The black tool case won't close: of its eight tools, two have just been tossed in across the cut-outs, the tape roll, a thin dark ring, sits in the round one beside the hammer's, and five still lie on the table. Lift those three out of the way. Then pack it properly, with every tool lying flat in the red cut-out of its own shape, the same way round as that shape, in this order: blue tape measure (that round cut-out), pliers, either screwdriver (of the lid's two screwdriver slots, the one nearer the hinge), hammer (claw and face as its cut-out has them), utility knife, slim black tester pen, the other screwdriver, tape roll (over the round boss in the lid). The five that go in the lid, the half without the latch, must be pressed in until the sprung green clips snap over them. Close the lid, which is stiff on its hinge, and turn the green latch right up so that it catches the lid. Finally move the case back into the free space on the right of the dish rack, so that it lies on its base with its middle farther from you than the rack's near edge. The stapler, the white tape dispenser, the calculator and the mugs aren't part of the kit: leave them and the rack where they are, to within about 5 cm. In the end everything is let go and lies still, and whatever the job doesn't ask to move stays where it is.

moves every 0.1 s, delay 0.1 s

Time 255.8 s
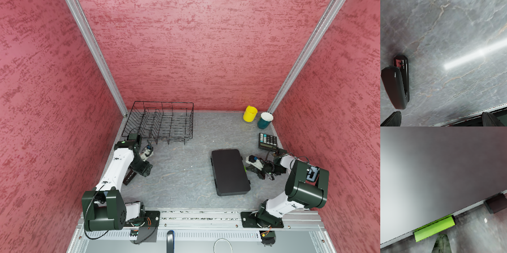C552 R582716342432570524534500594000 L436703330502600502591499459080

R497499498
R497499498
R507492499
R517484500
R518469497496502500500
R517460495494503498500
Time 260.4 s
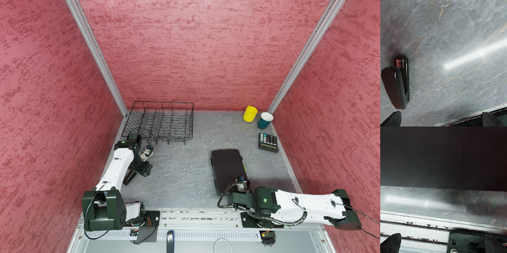C552 R561707299496596527599501510085 L436703330502600502591499459080

R497494517510502501500
R496494513508501502500
R497496510506501501500
R498497506503500500500
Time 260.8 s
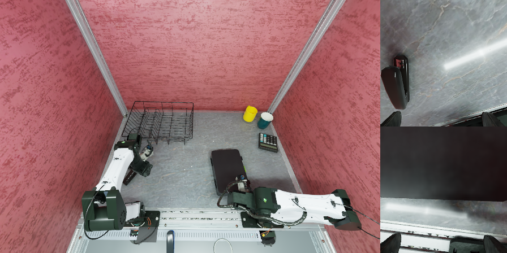C552 R560706302496594534600501508085 L436703330502600502591499459080

R499498503
hold
hold
hold
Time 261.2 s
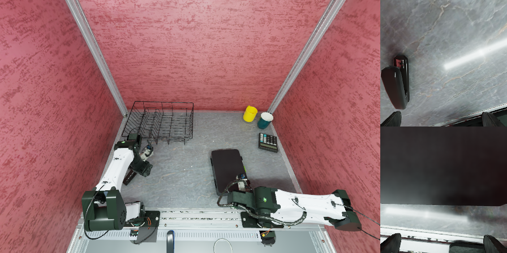C552 R560706303496593536600501507085 L436703330502600502591499459080

hold
hold
hold
hold
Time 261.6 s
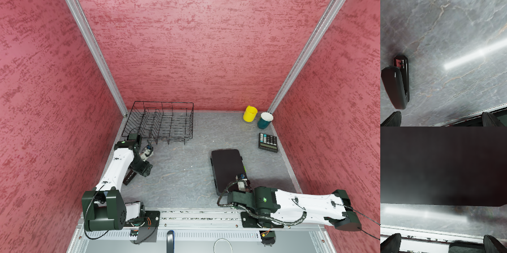C552 R560706303496593536600501508085 L436703330502600502591499459080

R498499499
hold
hold
hold
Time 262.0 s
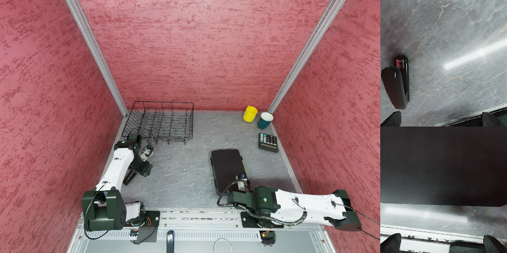C552 R560705303496593536600501508085 L436703330502600502591499459080

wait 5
R498503500496501500500
R495505500493502500500
R491512501488502499500
R487518501485500500500
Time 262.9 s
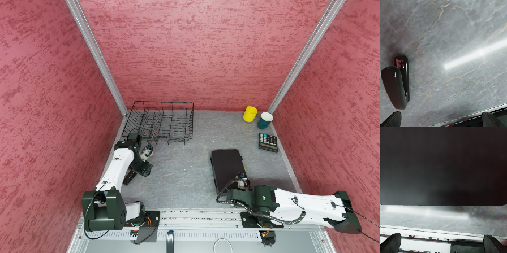C552 R560707303498595531600501504085 L436703330502600502591499459080

R488521505488498501500
R490522509494496503500
R493516516501495503500
R497512522505496501500
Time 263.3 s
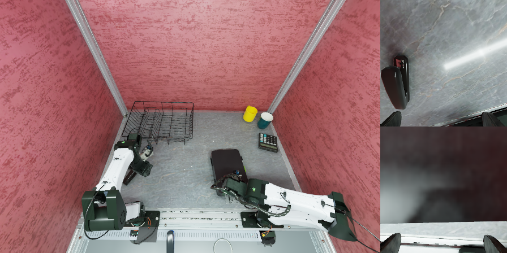C552 R557712306498597522600501502085 L436703330502600502591499459080

R498508532509497501500
R498506543515499501500
R498504555521501502500
R496501562526501502500
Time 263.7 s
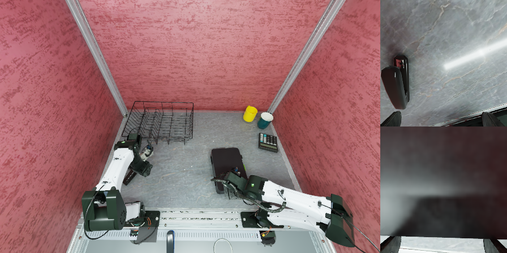C552 R557715313496597524600503505085 L436703330502600502591499459080

R496498556525500502500
R495495559527501501500
R495494562528502501500
R495493558526502501500
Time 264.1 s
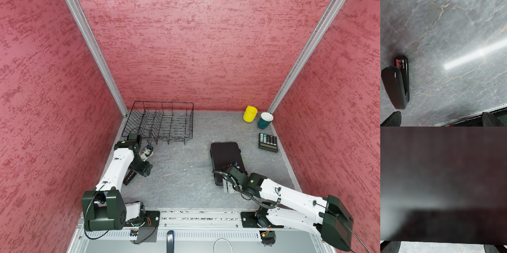C552 R557716324495593536600503505085 L436703330502600502591499459080

R495491562527503501500
R494488565528504501500
R494487561526504501500
R495485563526504502500
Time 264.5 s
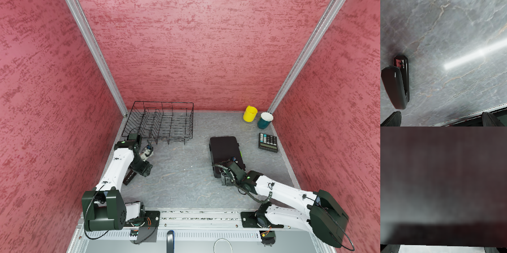C552 R557718334497588547600501505085 L436703330502600502591499459080

R495484565526504502500
R495484561524504502500
R494482563524504503500
R494479565524503503500
